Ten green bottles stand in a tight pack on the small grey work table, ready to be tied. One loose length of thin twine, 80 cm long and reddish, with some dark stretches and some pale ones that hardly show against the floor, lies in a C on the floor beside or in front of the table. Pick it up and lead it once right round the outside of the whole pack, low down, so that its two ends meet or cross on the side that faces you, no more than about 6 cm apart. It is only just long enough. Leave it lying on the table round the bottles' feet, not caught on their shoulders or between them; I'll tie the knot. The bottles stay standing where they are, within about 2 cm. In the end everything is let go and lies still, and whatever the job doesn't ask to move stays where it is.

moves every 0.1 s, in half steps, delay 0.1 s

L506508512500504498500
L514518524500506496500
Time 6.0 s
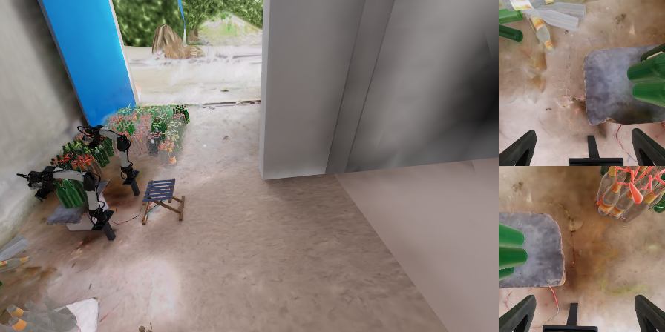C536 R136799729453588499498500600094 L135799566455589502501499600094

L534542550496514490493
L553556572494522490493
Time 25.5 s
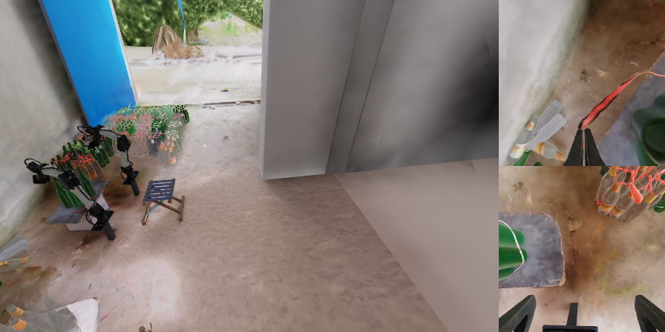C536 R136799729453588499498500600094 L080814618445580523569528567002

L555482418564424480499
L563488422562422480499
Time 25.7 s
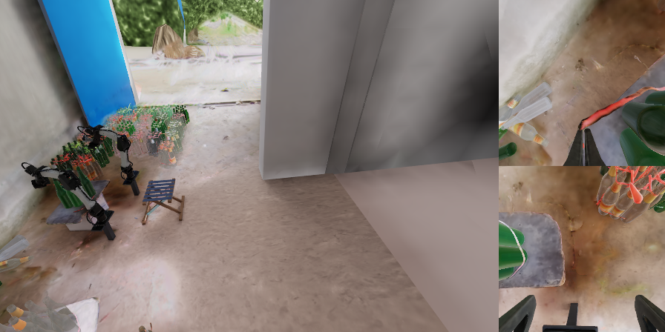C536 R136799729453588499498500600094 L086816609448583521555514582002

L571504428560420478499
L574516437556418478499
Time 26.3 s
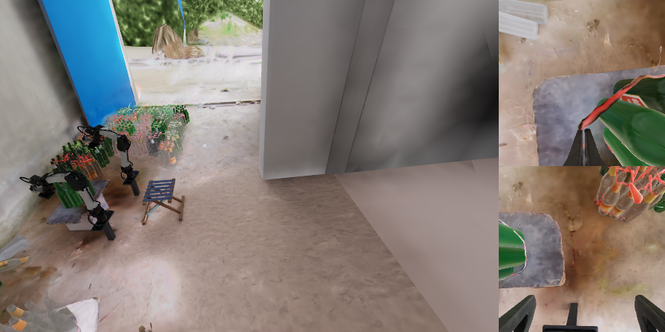C536 R136799729453588499498500600094 L111830592461591516493480598002

L598558513542420480499
L596562525540424482499
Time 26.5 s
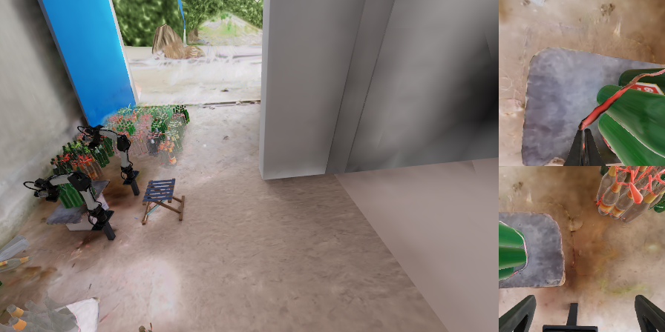C536 R136799729453588499498500600094 L121837591466593515472474592002

L590568543534430484499
L586572553532434484499
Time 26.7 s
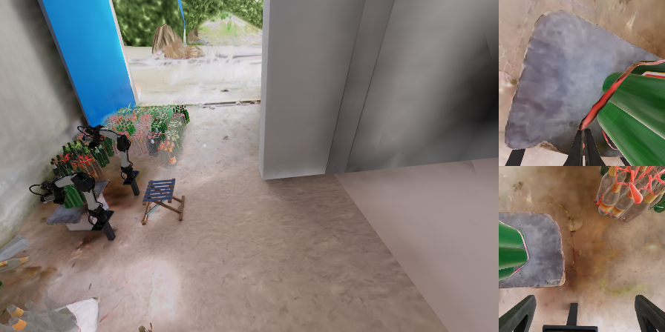C536 R136799729453588499498500600094 L131844594471594517455471585002

L578576565528440488499
L570578568524442492499
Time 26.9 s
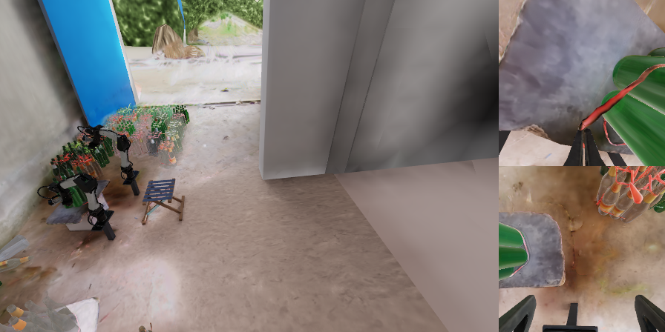C536 R136799729453588499498500600094 L140852599476595518443471577002

L553572586526448500499
L535564602528452508499
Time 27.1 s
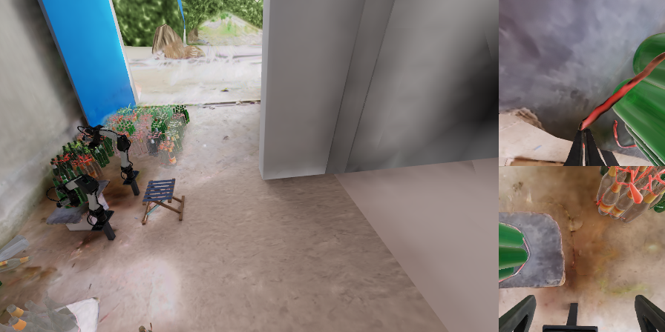C536 R136799729453588499498500600094 L149860605479596518435472571002

L507544614534454520499
L487528620538454526499
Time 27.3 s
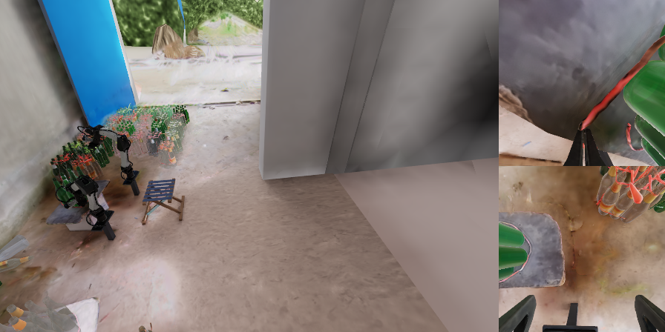C536 R136799729453588499498500600094 L154865613477595521431469565002

L471516610540454528499
L467512600540454528499
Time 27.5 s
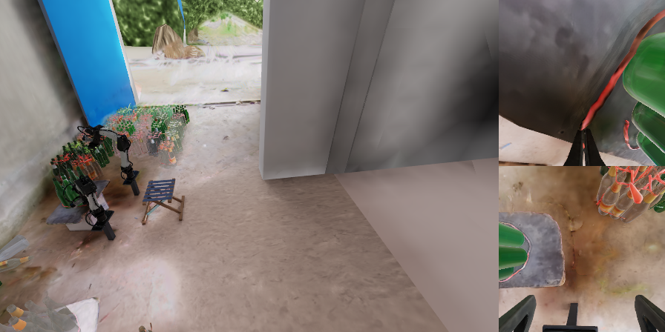C536 R136799729453588499498500600094 L154868622470592525428461558002

L467506578536458524499
L470502566534464522499
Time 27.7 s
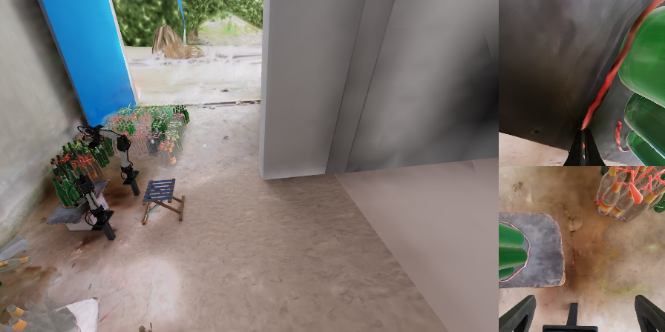C536 R136799729453588499498500600094 L154870628463589528427454550002

L500500500500500500499
L500500500500500500499
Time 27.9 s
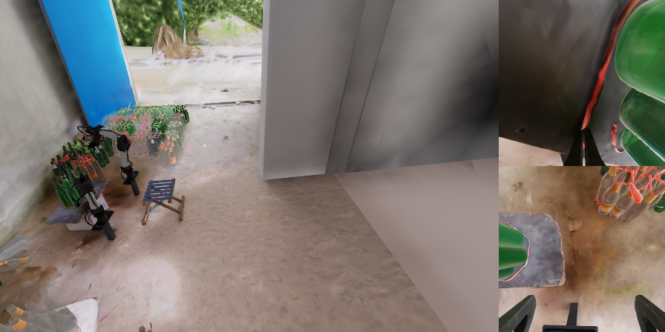C536 R136799729453588499498500600094 L153870630460587529426451546002

L506500488496504496499
L506498494
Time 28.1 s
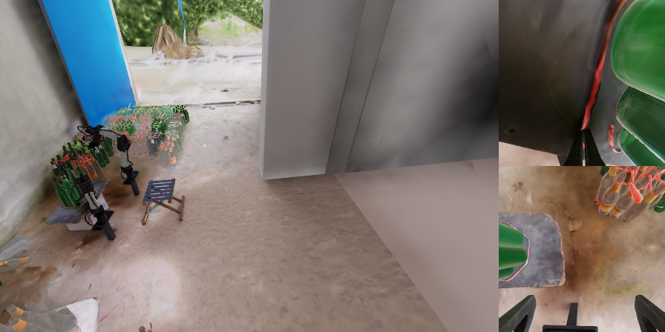C536 R136799729453588499498500600094 L153870629460587529427451547002

L506500494
L506498496
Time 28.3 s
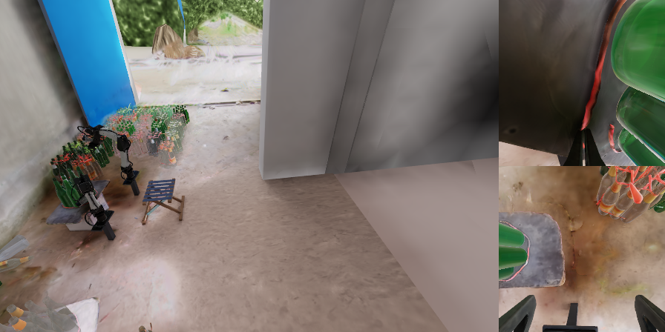C536 R136799729453588499498500600094 L153870629460587529427451547002

L500490502504498498499
L496480510510492500499
L492480516512490502499
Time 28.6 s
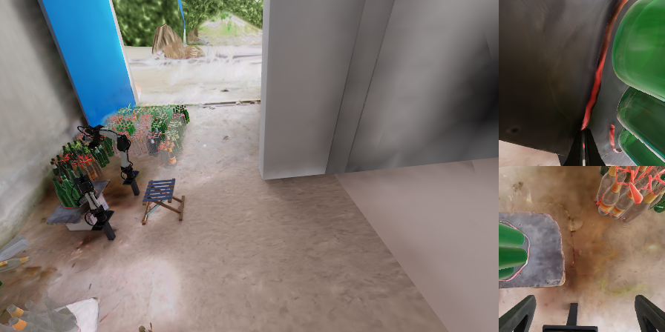C536 R136799729453588499498500600094 L154870629461588528426452547002

L486480522514488504499
L482480526516488506499
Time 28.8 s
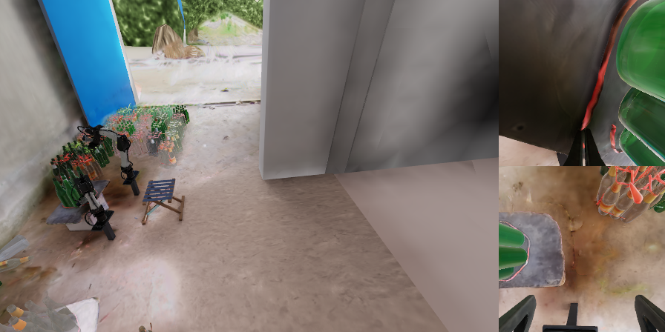C536 R136799729453588499498500600094 L154870629461588528424452544002

L478480530518488508499
L474480534518490510499
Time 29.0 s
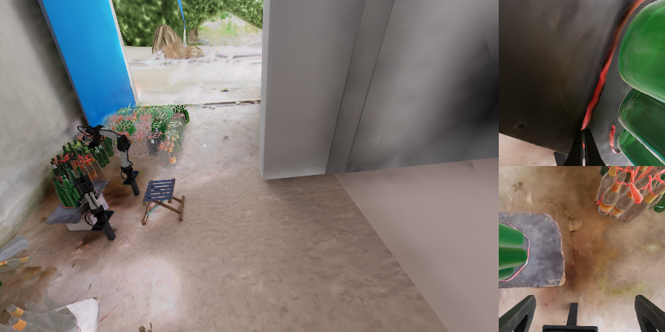C536 R136799729453588499498500600094 L154870629461587528423452542002

L474480532516492510499
L478484526514494510499
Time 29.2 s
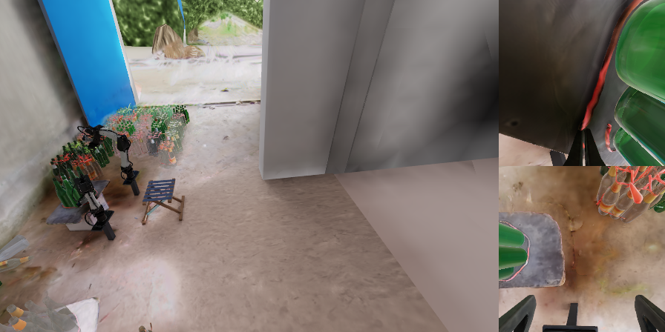C536 R136799729453588499498500600094 L153869630459586530423450540002

L480486524510496508499
L482486522510496508499
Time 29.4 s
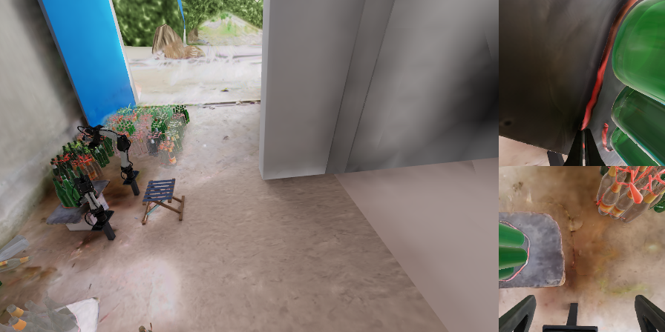C536 R136799729453588499498500600094 L152869631458586530423449539002

L484488520508496506499
L484488520508498506499
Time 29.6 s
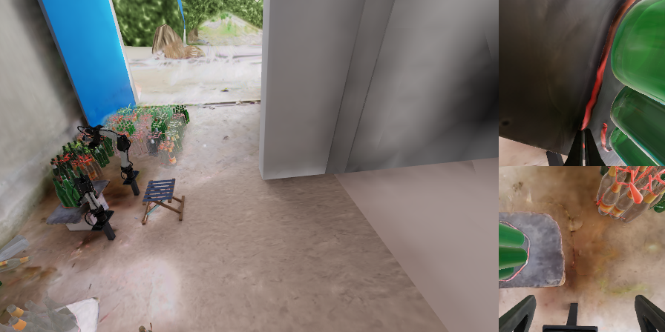C536 R136799729453588499498500600094 L152869631458586530423449538002

L486488518508498506499
L488488516506498506499
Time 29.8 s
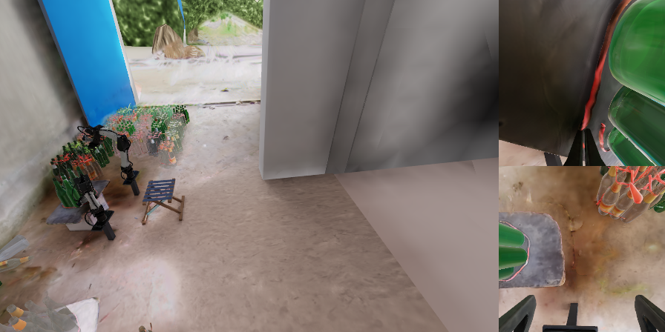C536 R136799729453588499498500600094 L152869632457585531423448537002

L492490512506500504499
L496494508
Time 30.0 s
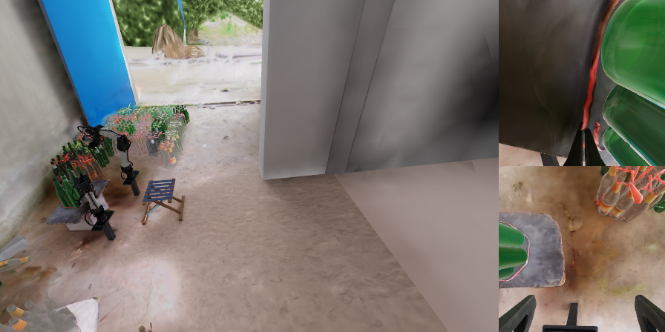C536 R136799729453588499498500600094 L151867633455584532424446536002

hold
hold
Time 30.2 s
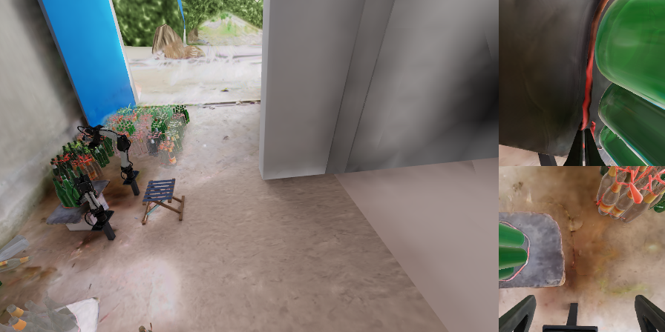C536 R136799729453588499498500600094 L150867633455583532424445535002

hold
L502500500500500498515
L502500500500500498515
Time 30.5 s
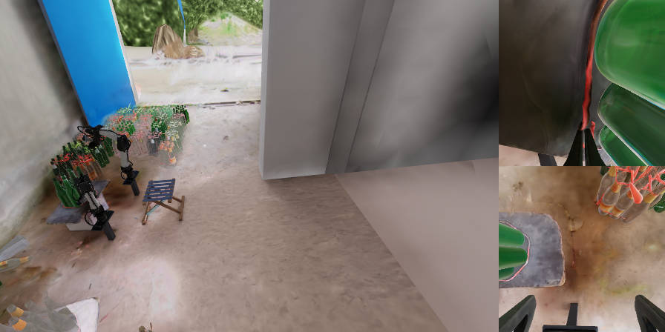C536 R136799729453588499498500600094 L150867633455583532424445535005

L502500500500500498511
L504504498
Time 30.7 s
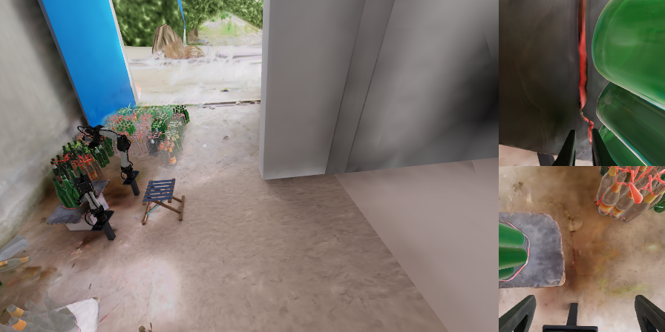C536 R136799729453588499498500600094 L150867633454583533425445535015

L504504498
L504504498
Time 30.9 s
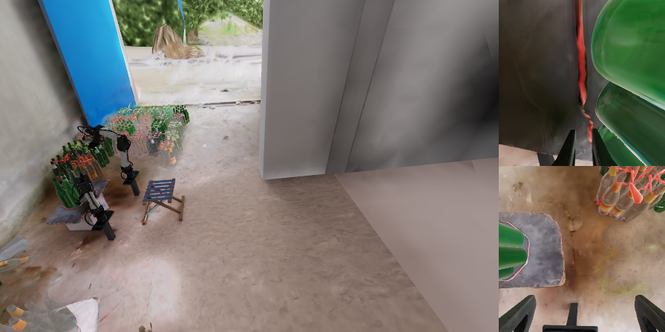C536 R136799729453588499498500600094 L150867633455583533424445535015

L510492494498504496500
L514480492498508496500
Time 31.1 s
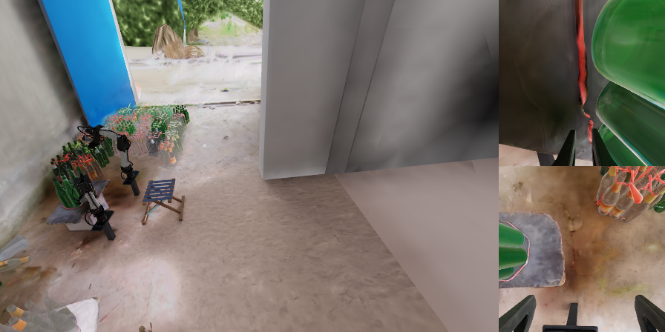C536 R136799729453588499498500600094 L150867633455583533424445535015

L528450480498514494500
L538420470496522492500
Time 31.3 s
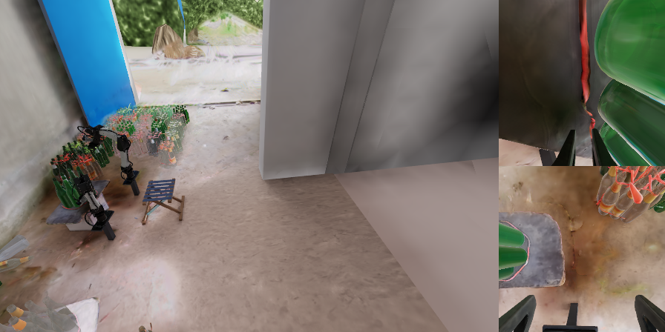C536 R136799729453588499498500600094 L152865633457584534424446537015

L542402444494522492500
L545406420488520490500
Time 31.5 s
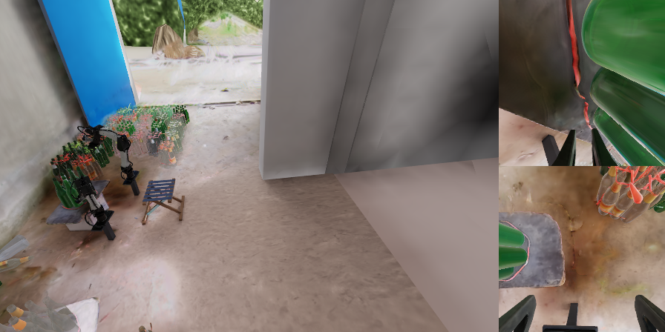C536 R136799729453588499498500600094 L153855632458582539426444538015

L549430390478514486519
L549446376474508484519
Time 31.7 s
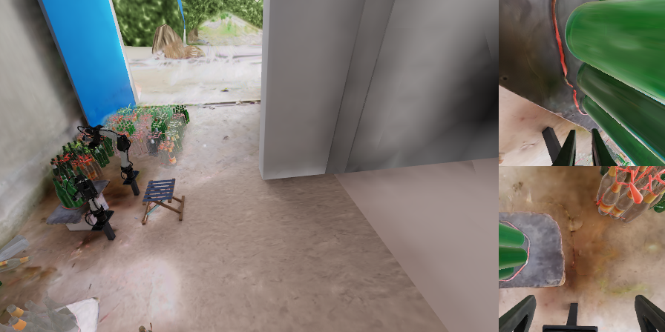C536 R136799729453588499498500600094 L153846626458582539427444539024

L547458378474502484527
L547462384474500488518
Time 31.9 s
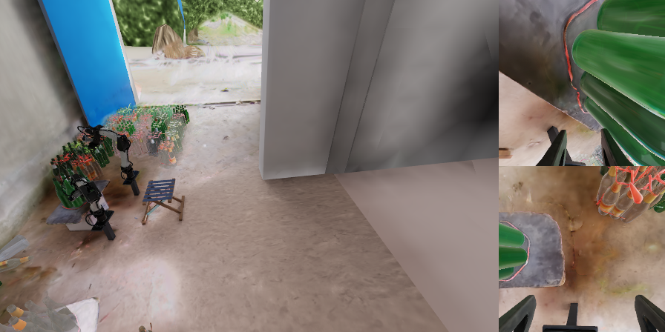C536 R136799729453588499498500600094 L154840616458584534425447540042

L545470404478500490520
L543474418482500492512
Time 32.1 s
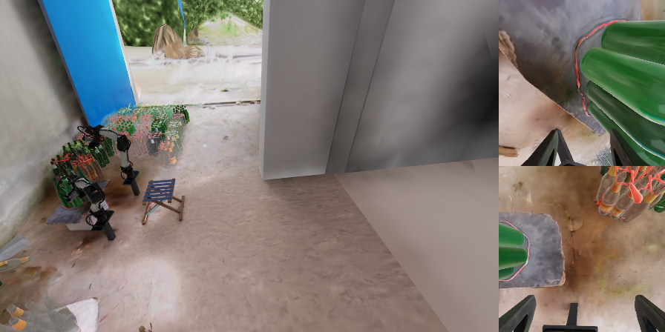C536 R136799729453588499498500600094 L156837609458586529423449540056

L536486442486502492510
L532492458488504492500
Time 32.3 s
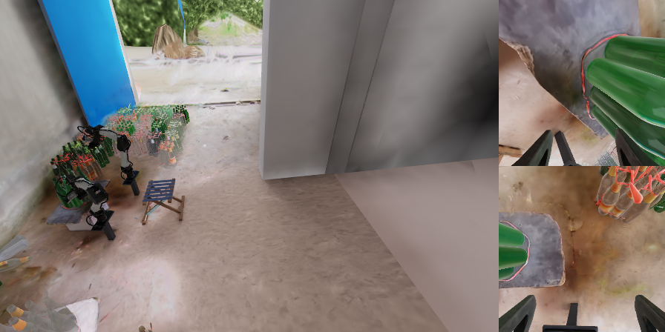C536 R136799729453588499498500600094 L157834604458587526422451539064

L526498476492506494500
L520500484494506496500
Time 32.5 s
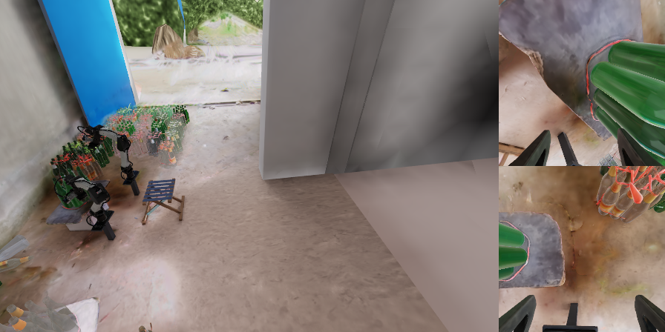C536 R136799729453588499498500600094 L159834602460589524421454541065

L516500490496506498500
L512498492
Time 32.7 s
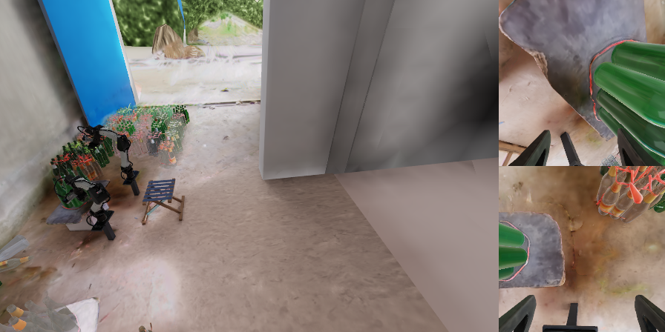C536 R136799729453588499498500600094 L159835602461589524421454542065

L510496492
L510496492
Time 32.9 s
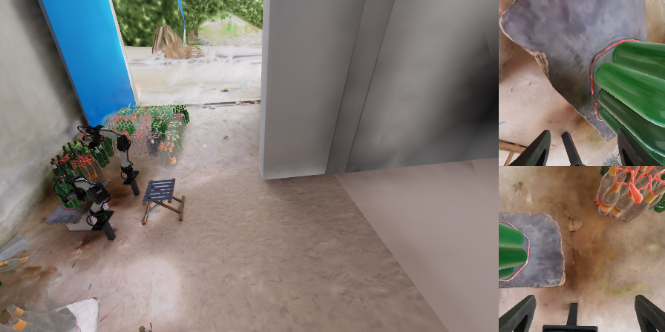C536 R136799729453588499498500600094 L160835601461589524421455542065

L508496494
L506498498
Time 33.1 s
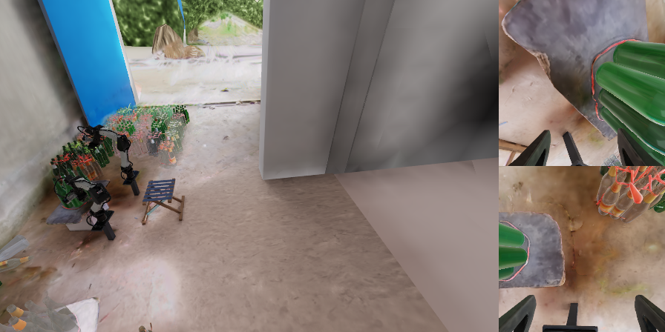C536 R136799729453588499498500600094 L160834601461589524422455543065

hold
hold
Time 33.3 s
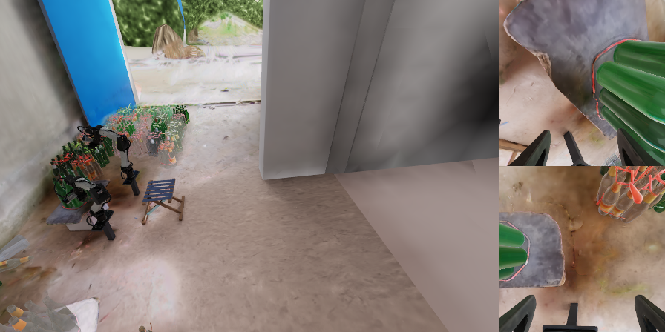C536 R136799729453588499498500600094 L161834601462589524422455543065

hold
hold
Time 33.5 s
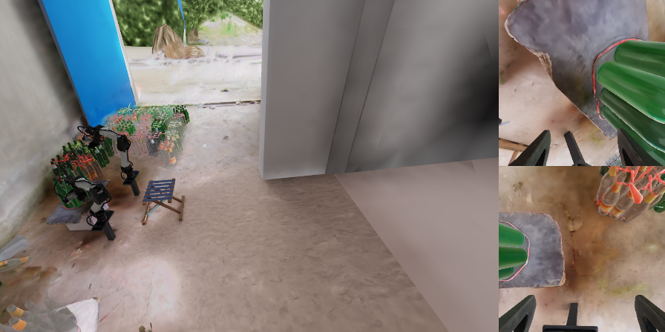C536 R136799729453588499498500600094 L161834601462589523422455544065

hold
hold
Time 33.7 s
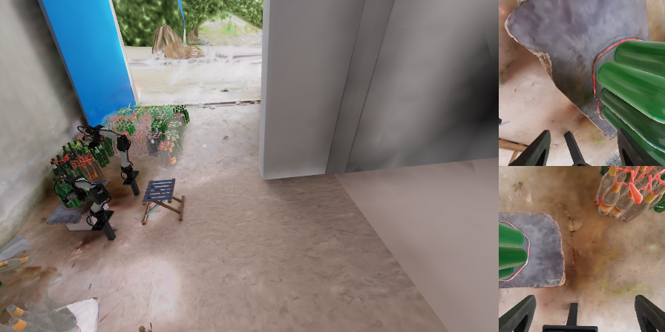C536 R136799729453588499498500600094 L161834601462589523422455544065

hold
hold
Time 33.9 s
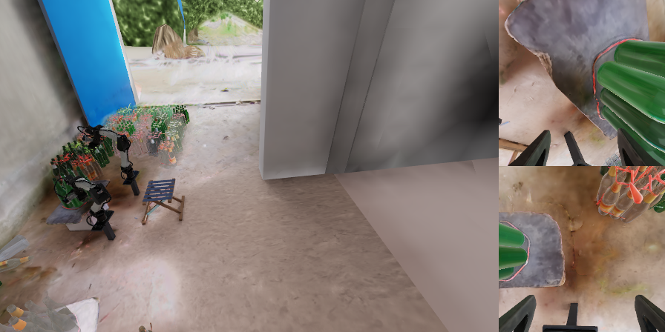C536 R136799729453588499498500600094 L161834601462589524422455544065

hold
hold
